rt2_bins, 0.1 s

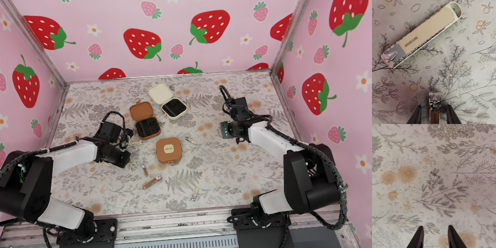R 331 -243 92, 52 5 -85, 9 -100 0, 29. L 266 202 17, 25 -14 -96, -49 -87 0, 29. Camera -136 -45 849, 56 -2 -83, -7 -100 -2

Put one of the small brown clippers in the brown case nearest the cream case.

0 128 128 128 128 128 128 172 128 128 128 128 128 128 188
